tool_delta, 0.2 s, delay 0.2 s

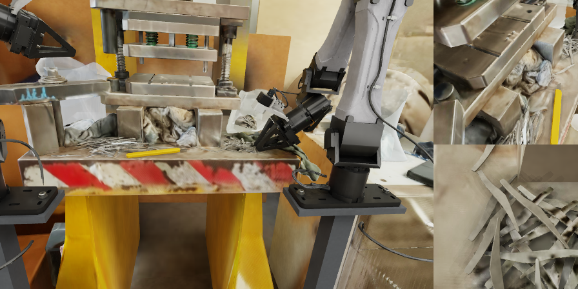R 131 259 671, -76 65 -1, -7 -7 99, 18. L -289 41 560, 67 38 64, 63 16 -76, 28. Camera 274, 2 37 93, 100 -6 0

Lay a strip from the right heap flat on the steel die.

R496495499503496502499 L500500500500500500501
